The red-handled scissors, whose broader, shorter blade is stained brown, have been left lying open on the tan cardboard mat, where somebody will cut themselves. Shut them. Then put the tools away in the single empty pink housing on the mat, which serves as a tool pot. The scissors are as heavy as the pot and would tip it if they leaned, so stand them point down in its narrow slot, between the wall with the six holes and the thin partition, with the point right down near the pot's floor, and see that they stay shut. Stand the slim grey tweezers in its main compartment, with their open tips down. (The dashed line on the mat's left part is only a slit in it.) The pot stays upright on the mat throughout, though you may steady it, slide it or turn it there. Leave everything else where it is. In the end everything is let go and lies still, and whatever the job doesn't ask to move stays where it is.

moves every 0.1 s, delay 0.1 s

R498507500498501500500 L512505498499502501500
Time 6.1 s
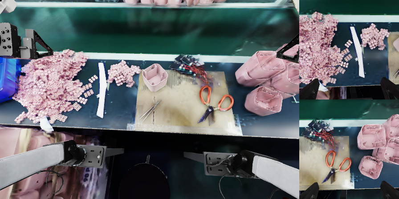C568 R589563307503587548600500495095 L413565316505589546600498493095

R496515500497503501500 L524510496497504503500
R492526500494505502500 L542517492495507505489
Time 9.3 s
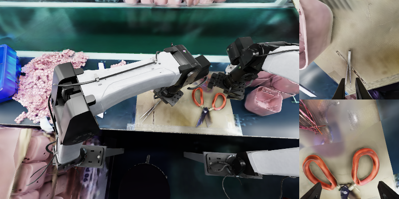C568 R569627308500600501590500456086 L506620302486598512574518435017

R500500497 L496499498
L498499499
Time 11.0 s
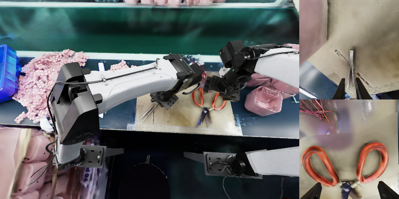C568 R564629306500600498594499465086 L502628300481598509571520433017

R497513497502494500500 L506520509503503495500
R499510498501496500500 L508511508503503495500
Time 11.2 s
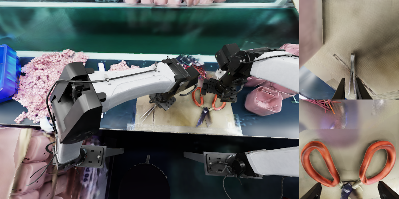C568 R563631305500600498595499469086 L501632301482598509570520431017

R499512499 L506510507502502496500
R500514499 L505508507502501497500
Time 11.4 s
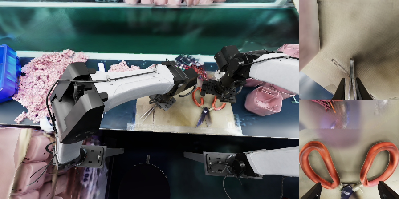C568 R563631305500600499595499470086 L502634301483598510569519430017

R500516497 L503509506
R500513496 L502508504
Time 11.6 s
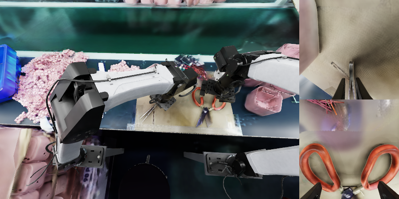C568 R563633305500600499596499470086 L502635302484598511569519430017

R500511497 L502509503
R500512497 L501510503
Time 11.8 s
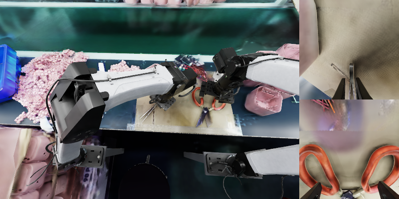C568 R563634305500600499596499470086 L502635302485598512569519430017

R500514496 L500511503
R500515496 L500512503
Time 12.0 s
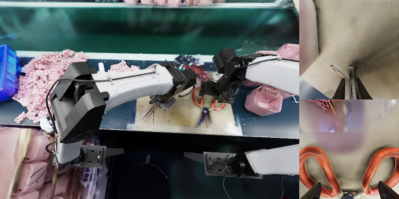C568 R563635305500600499596500470086 L503636302485598512569519430017

R500511497 L501510504
R500508497 L501509503
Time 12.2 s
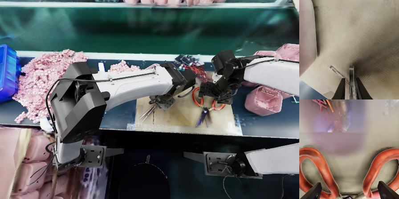C568 R563637305500600499596499470086 L502637302485598512569519430017

R500506497 L501508503
R501505495 L500508502
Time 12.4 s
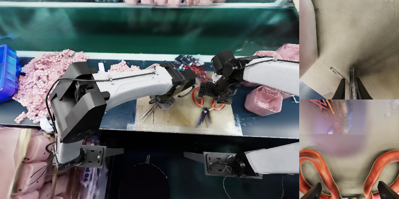C568 R563637305500600499596500470086 L503637302486598512569519430017

R501505495 L500508502
R501505495 L500508502
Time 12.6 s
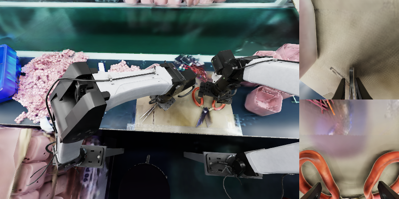C568 R563637305500600499596500471086 L503637303486598512569519430017

R501504496 L499507501
R500502498 L499507500
